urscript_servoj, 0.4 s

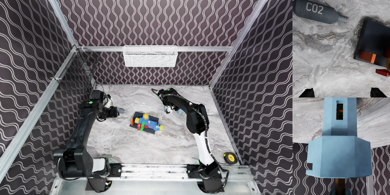R joints 29 132 113 -81 54 -77, 430 -220 127, 29 -76 -58, 94 35 1, 9. L joints 3 78 69 -61 16 -4, 299 271 188, 35 -24 -91, 1 -97 26, 65. Camera -104 45 890, 62 1 -79, 1 -100 0
servoj([0.5001, 2.3059, 1.9645, -1.4071, 0.9446, -1.3460]) # right
rq_move(230) # right
servoj([0.0475, 1.3602, 1.2087, -1.0587, 0.2806, -0.0666]) # left
rq_move(78) # left

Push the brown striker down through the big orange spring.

servoj([0.5047, 2.3227, 1.9540, -1.3980, 0.9442, -1.3360]) # right
rq_move(255) # right
rq_move(77) # left
